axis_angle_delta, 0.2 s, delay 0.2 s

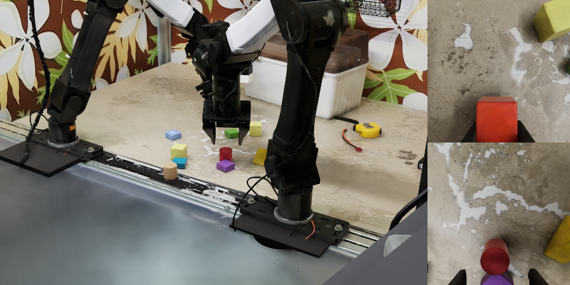R 152 -58 58, 29 17 -94, 51 -86 0, 56. L 377 86 36, 7 -47 -88, -99 -14 0, 29. Camera -898 -725 592, 76 51 -40, 56 -83 0

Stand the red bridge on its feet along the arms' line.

right position: 0.0 0.0 0.0; gripper: 5.4
left position: -0.8 -2.5 0.2; rotation: -0.18 0.07 -0.98 6.2; gripper: 1.8
